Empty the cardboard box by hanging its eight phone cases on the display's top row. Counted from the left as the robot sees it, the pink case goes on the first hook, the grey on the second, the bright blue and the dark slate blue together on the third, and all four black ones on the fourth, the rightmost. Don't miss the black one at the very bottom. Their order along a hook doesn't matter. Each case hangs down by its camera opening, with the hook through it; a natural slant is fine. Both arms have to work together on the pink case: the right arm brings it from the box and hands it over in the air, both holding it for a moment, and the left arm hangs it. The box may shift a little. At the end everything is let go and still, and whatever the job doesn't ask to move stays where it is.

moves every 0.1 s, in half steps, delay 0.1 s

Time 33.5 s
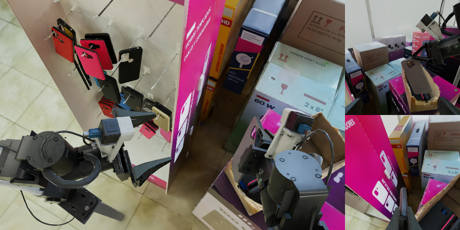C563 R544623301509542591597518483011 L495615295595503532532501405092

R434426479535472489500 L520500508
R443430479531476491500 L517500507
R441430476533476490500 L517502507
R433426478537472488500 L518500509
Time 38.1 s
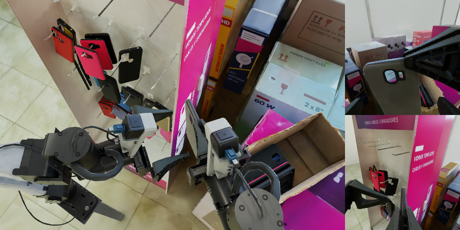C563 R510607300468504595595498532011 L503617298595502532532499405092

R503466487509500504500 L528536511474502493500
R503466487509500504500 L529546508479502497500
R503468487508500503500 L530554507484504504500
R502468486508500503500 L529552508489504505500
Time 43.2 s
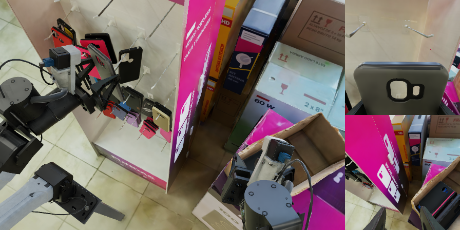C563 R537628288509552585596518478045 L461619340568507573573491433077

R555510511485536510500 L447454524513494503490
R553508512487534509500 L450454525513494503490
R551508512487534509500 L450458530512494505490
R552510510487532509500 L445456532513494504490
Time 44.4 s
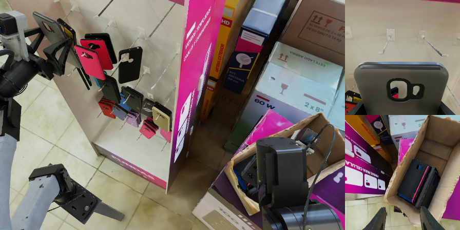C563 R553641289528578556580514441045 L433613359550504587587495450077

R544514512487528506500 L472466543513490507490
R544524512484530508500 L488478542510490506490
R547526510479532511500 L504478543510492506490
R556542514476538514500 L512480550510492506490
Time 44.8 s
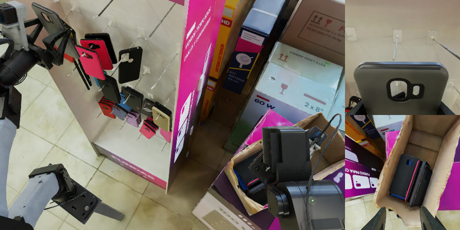C563 R559646289531585542571508430045 L431614367549504587587496451077

R553558516472538516500 L513484554509490504490
R541562515475534517500 L504478538509488504490
R530558516481528516500 L493472521509488504490
R524548512487524513500 L487462509512490505490
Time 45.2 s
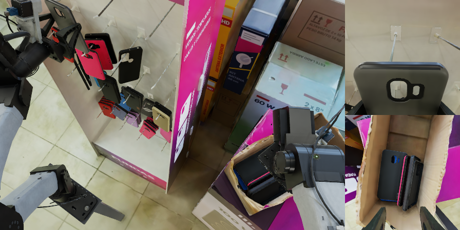C563 R566657290529594521558500419045 L435617373549505587587496451077

R518526509491518509500 L488462508512492505490
R517522507492516506500 L490462507512492505490
R518520509494514505500 L489462505511492504490
R520524508494514505500 L491464504511492504490
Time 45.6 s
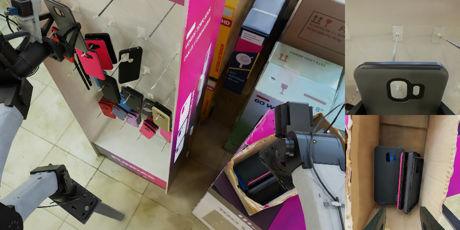C563 R567662291524596512552498415045 L435617374548505587588497452077

R519522506493512504500 L491464504511494504490
R516518505493512504500 L493464504511494504490
R517516507495510503500 L493464504511494504490
R519516506495510503500 L493464504511494504490
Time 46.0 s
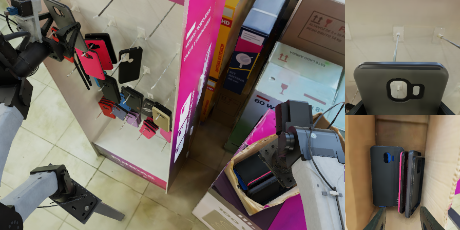C563 R567666292521597508549497413045 L435617374548505588588497452077

R518516504495512503500 L493464504511494504490
R518512504494510501500 L493464504511494504490
R515506504496508500500 L493466504511494504490
R516502505499508498500 L493470504509496504490
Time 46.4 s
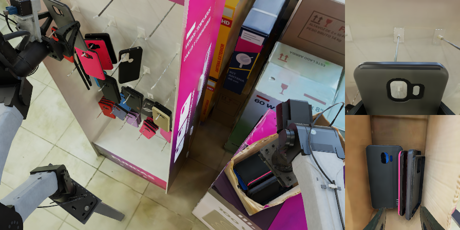C563 R568669292519598505548495412045 L434615374547504588588498453077

R515500504499506498500 L495480503506498504490
R515500504499506498500 L496486502
R515500504499506498500 L496490502
R515500504499506498500 L496490502
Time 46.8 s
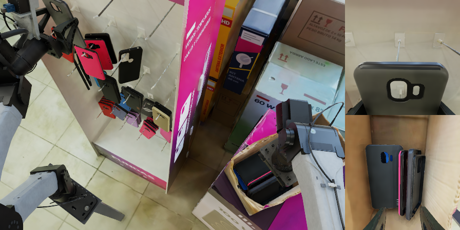C563 R567669292519598505547495412045 L434613374546502589589500454077

R518500504499506498500 L496490502
R518500504498506496500 L496490502
R514502502498506496500 L496490502
R510502502 L496490502
R510500502 L498492501
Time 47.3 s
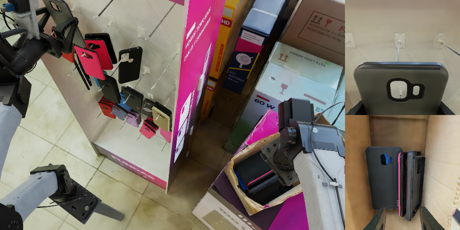C563 R568669293519598505546495412045 L434613374546502589589500454077

R510502502
R510502502
R510502502
R510502502
R510502502
R509500500
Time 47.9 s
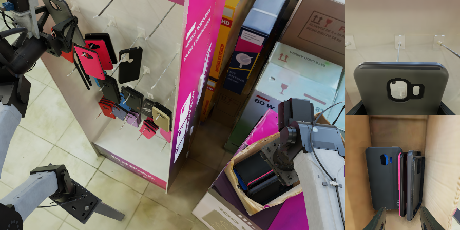C563 R568669293519598505546495411045 L434612374546501589589501454077

R509498500
R509498500
R509498500
R509500500
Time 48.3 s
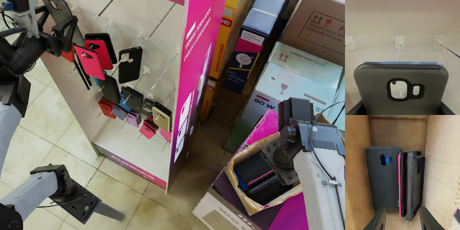C563 R568669293519598504545495411045 L434612375546501589589501454077

R509500500
R509500500
R509500500
R509500500
R509498500
R506498499
R504498498
hold
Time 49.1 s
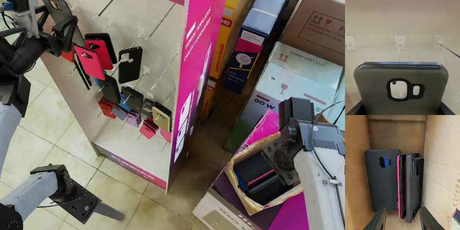C563 R569669293520598504545494411045 L434612375546501589589501454077

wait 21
R483514497502500504495 L498502505499498498490
R466530495502500508495 L498502510
R452542488501498511494 L497502513498496496490
R445536489502498513494 L499500512
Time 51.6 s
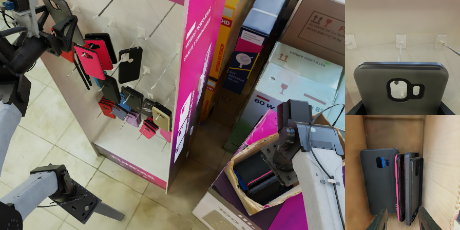C563 R569672292520598502543493410040 L433613376545502589589501455077

R442522491504498512494 L500496509
R457508495504498509494 L501496506
R464508496504498509494 L503498505500498496490
R470510497504498507494 L505498506
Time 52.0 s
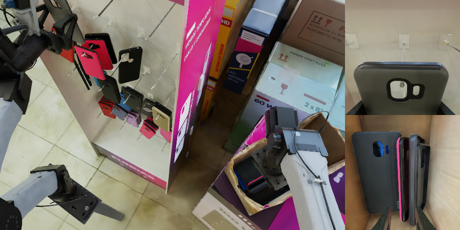C563 R564677291517599501543494410031 L433613377544502590590501456077

R469512496502498508494 L505500506
R469512496502496508494 L504502507
R473516496499496507500 L505502506
R476518496496496506500 L507502505
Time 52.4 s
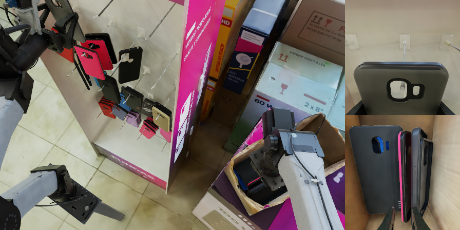C563 R562679290516599501543494410023 L433613378543501590590501457077

R477522498496496506500 L507502505
R479522497496496506500 L504502504
R479522497496496506500 L504502503
R479522497496496506500
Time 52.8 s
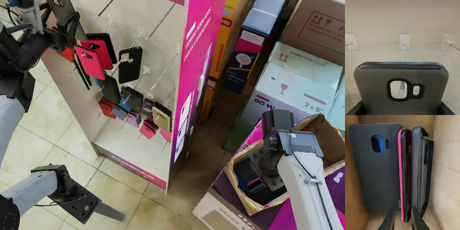C563 R562679290515599501543494410022 L434613379543501590590501457077

R479522497496496506500
R479522495496496504500 L504500500
R482518496496498504500
R490512498
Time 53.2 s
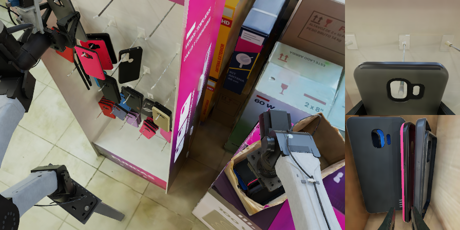C563 R561680290514599500544494410022 L434613379543501590590500457077

R493510499
R495508498
R496508500
R496508500
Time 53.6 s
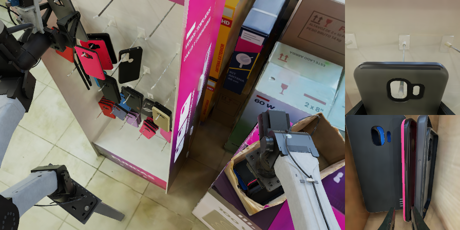C563 R560681290514599500544494410022 L434613379543501590590499457077

R496508500
R496508500
R496508500
R496506500
R496504500
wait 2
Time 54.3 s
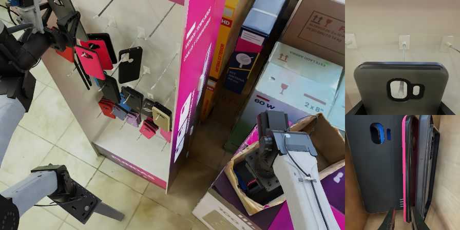C563 R560681290513599499544494411022 L434613379543501590590499457077

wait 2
R501508497 L503504505
R501514497496500500500 L506506513
R500518496494500501500 L508510516496500502490
R501518497493500499500 L507510519495500503490
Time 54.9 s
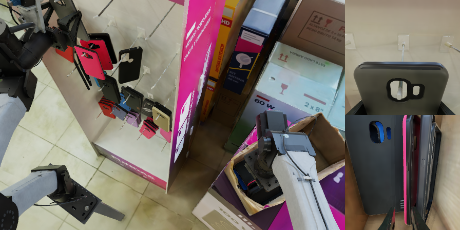C563 R559683290513599499544493411022 L435614380544501590590499456077

R501516497494500501500 L508502521
R501516497494500501500 L509496522
R502510499 L511496521
R502502499 L509496522
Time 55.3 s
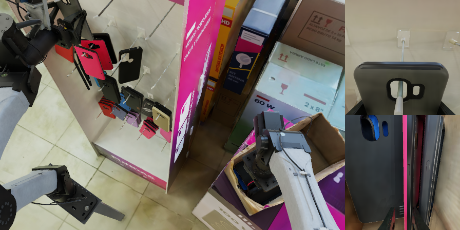C563 R559686290512599495544490411022 L437616383545503589590498456077

L508498521
R503496501 L507498519
R502496499 L507500519
R502496499 L507500519
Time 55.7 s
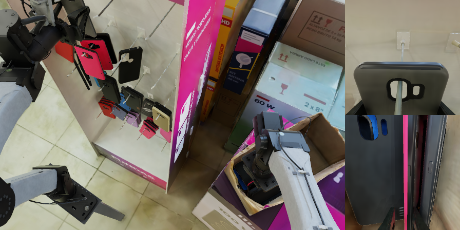C563 R559687290512599494544489411022 L439615386544503590590498456077

R502496499 L505502515
R502496499 L503502510
R502496499 L501502506
R503496501 L501502506
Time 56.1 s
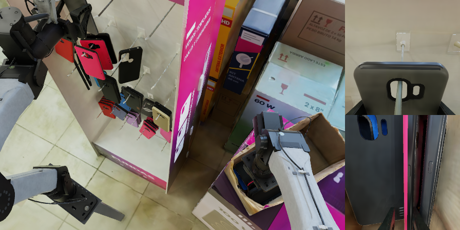C563 R559687290512599494544489411022 L440615388544502590590498456077

R503496501 L500502504
R503496501500500500495 L499502503
R503496501500500500495
R504496503502500499494
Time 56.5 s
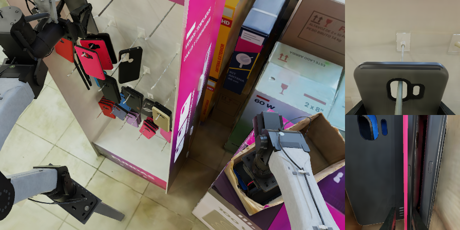C563 R559687290512599494544489411019 L440615388544502590590498456077

R502496504502500499494
R503496501500500500494
R501496502500500500495
R502496504502500499495
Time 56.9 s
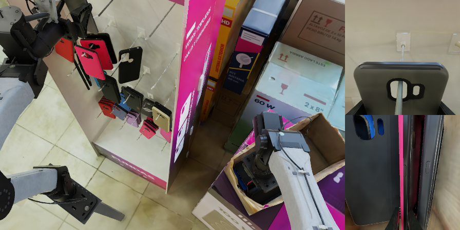C563 R559687289513599493544488411011 L440615388544503590590499456077

R501496506503500501495
R502496504503500501495
R502496504502500499507
R502496504
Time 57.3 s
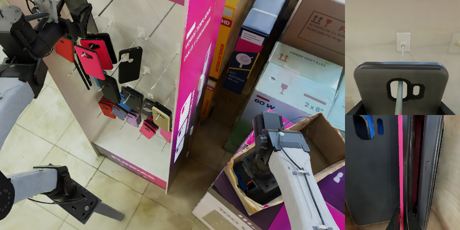C563 R559687289513599493544488411010 L440615388544503590590499456077

R502496504
R502496504
R502496504
R502496504
R502496504
R502496504
R502496504
R502496504
R502496504
R502496504
R502496504
R502496504
R501484506512500505500 L498500501498500501514
R500470509521500512500 L500500500498500501512
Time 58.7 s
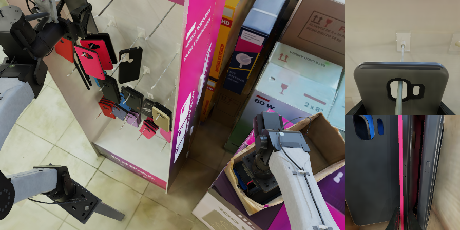C563 R559687289513599493544488411011 L440615388544503590590499456078

R500454509530498514500 L500500500500500500508
R499442503531498518500 L500490500
R505432497527498513500 L499488498
R508434494522498509500 L499488498
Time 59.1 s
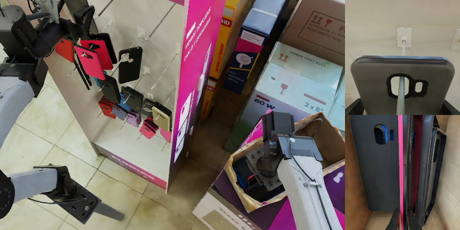C563 R560680292508599508544504410011 L440617389544506590590498456088

R510428493519498502500 L491490482
R511416495518498496500 L484492468
R510400497524492490500 L478496448
R511388504534486483500 L471504434
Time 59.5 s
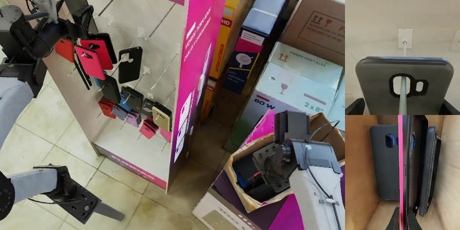C563 R561671292507598517544512411011 L438616388543505590590499457088

R511414499526486485500 L483512448
R506426499530482485500 L482516442
R497438499532474484500 L476524429498506501500
R495456489522478487500 L481520440
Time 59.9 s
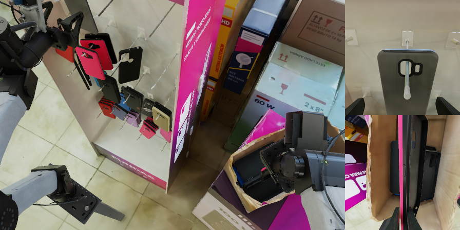C563 R562658294512594533550524417011 L433616380541504591591499459088

R486468480520476486500 L498510429503512501500
R478478487521472485500 L507518420500518500500
R479486484516476487500 L509520428498518501500
R476484483518476487500 L535510431500526500500
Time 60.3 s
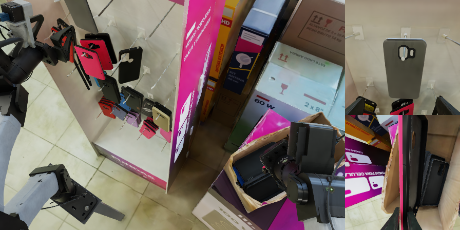C563 R560651294513586549560532427011 L430615369543503590590499457088

R472488485520476486500 L555514432500532500500
R470492484518476487500 L561516434500534500500
R468492485520476486500 L568514430500536500500
R467494488521474485500 L573514427497538499500
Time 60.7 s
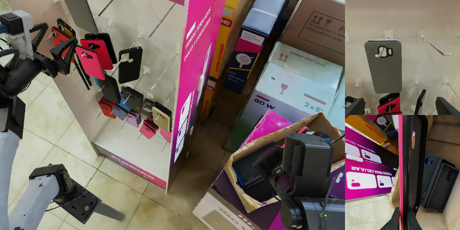C563 R555647294511578561569538439011 L436614360553502585585499447088

R468496485520476486500 L568516430497536499500
R467496483520476486500 L568514430498534501500
R466496486521476485500 L569514427498534501500
R468498485519476484500 L563514433498532501500
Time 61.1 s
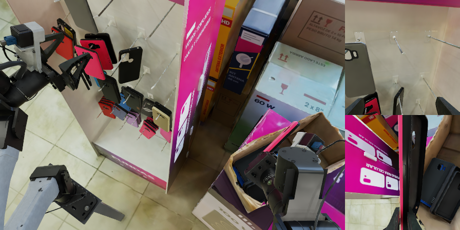C563 R550644295507568573578542453011 L447613349567502574574499433088

R468498485519476484500 L560508432502532499500
R467500488521476483500 L562508431502532499500
R467500488519476484500 L559510435500532500500
R466502486519476484500 L555510436497528499500
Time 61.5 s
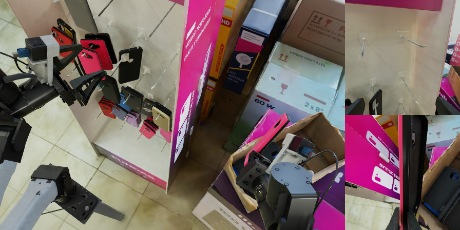C563 R544641295503556583585543468011 L458612338579502561561499421088

R464500487521474485500 L555508436497526499500
R463502485520474486500 L551502441502524499500
R460502487519474484500 L548500444502522499500
R453502488521472485500 L548498444501520497500
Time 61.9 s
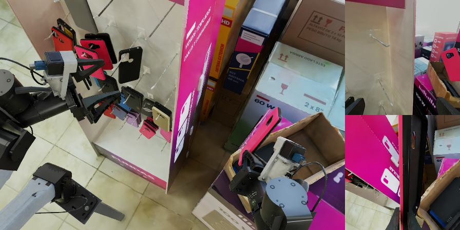C563 R540639295498544590590540483011 L469613327590503544544498410088

R458504488520472486500 L542496450501518497500
R459506485519472484500 L542494450501516497500
R455502487521470483500 L546492448501518497500
R455504487519472484500 L546490453501518497500
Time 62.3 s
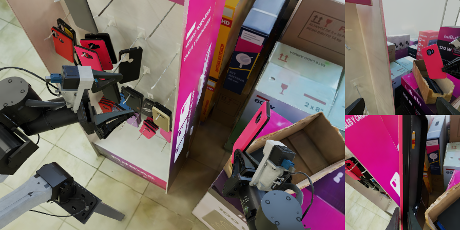C563 R535636295490531595593536498011 L478614317595504529530499404088

R454504485521472483500 L546488457501518497500
R454504485521470485500 L550480453502518495500
R456506484521472485500 L546478450503520492500
R452504484522470482500 L549480455503516492500
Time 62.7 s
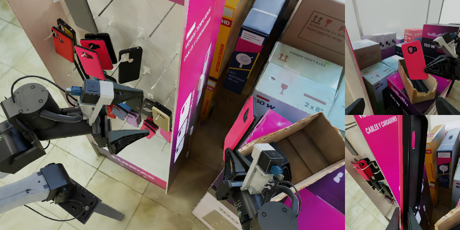C563 R529633295481518596595530513011 L487614307599505515515498401088

R447504484522468482500 L549484464501514493500
R454508485519472484500 L542486472500510496500
R453516486518472482500 L536488487500504496500
R452522488518472482500 L530484494501500493500
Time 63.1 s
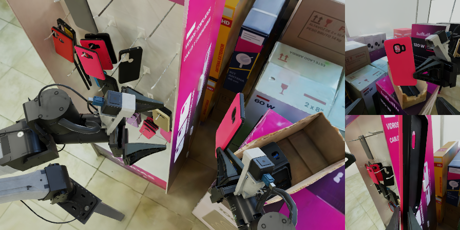C563 R523629295471504596594521528011 L496615301600506505505498400088

R454524489515472481500 L528484497500500491500
R463528489508478485500 L518484500501498493500
R467526488506480486500 L513486500501498493500
R470524488507482487500 L511482499501500493500
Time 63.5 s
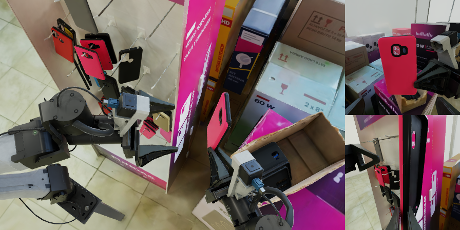C563 R519627295462496592592512538011 L501616300600506505505499400088

R470522488507482487500 L513482498500500491500
R470524488505482488500 L513482498501500493500
R470524488508482489500 L512482496501500493500
R470524488508482489500 L513482498501500493500
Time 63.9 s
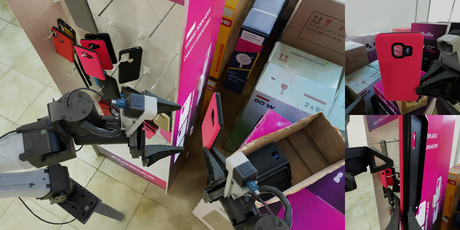C563 R516626295457491590590507544011 L504617301600507505505499400088

R475530490502486490500 L508480498500500491500
R481532489498488492500 L501476497500500491500
R486528489499492494500 L496476496500500491500
R488526490497492495500 L496476496500500491500
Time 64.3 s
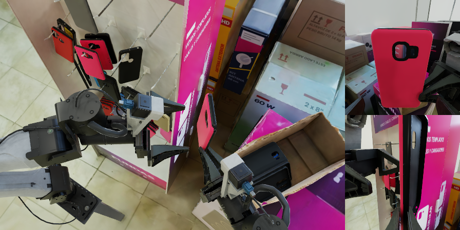C563 R514626295453489587588503548011 L506618301600507505505498400088

R490528489496494493500 L496476496500500491500
R490528489496494496500 L496476496500500491500
R491528491496494496500 L496476496500500491500
R491528491496494496500 L496476496500500491500
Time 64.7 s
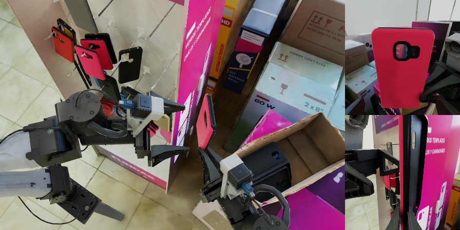C563 R513626294452489587588502548011 L506618301600507505505499400088

R491528491496494496500 L496476496500500491500
R491528491496494496500 L496476496500500491500
R491528491496494496500 L496476496500500491500
R491528491496494496500 L494476496500500491500
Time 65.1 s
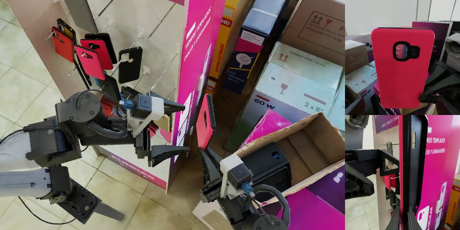C563 R513626294452489587588502548011 L506618301600507505505499400088

R492522493497496495500 L494476496500502491500
R495512494 L494476496500502491500
R496506497 L496476496500502491500
R498504496 L495476494500502491500
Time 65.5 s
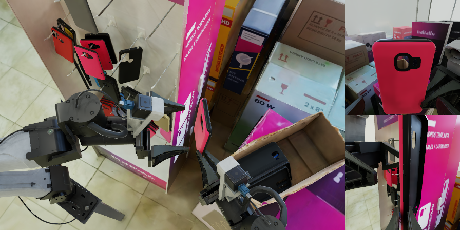C563 R512629294450491586587501550011 L506618301600507505505499400088

R499502498 L496476496500502491500
R499502498 L494476496500502491500
L496476496500502491500
L496476496500502491500
L496476496500502491500
L496476496500502491500
L496476496500502491500
L496476496500502491500
L496482496499502494500
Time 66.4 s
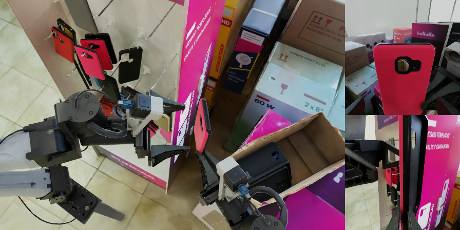C563 R512629293450491586587501550011 L506617301600506505505499400088

L496486496
L496490496
L495490498
L495490498
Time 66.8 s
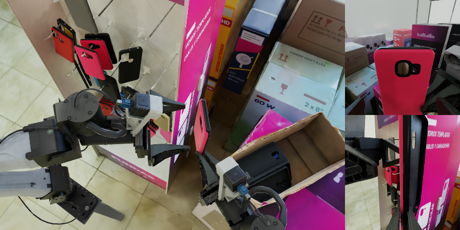C563 R512629293450491586586501550011 L506616301600505505505498400088

L494490496
L496490496
L496490496
L496490497
L495490498
L495490498
L496490496
L506492495503500496500
L517494494502498495500
L528500493503496496500
L530510498502494499500
L529512504500492500500
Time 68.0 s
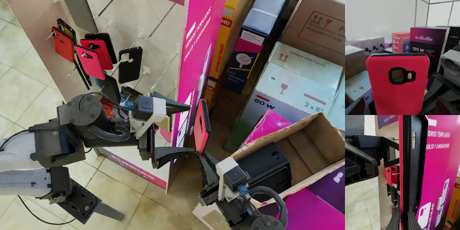C563 R512629293450491586586501550011 L509615299600502504504499400088

L526512507500494500500
L526516507
L528516506
L517512503
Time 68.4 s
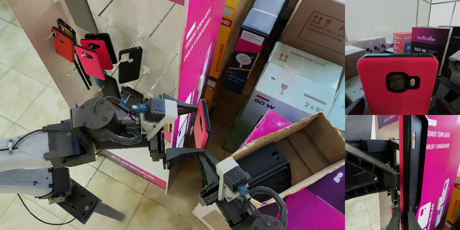C563 R512629293450491586586501550011 L514617300600501506506499400088

L510506502
hold
hold
hold
hold
